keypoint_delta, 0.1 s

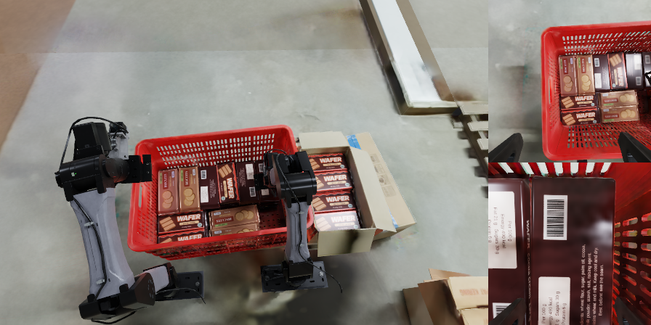R 90 1100 495, -6 92 38, 99 1 11, 83. L -311 662 338, -5 87 49, 100 2 8, 92. Camera 1294, -1 88 47, 100 1 0

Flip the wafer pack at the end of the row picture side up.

R501503500504501501496501500
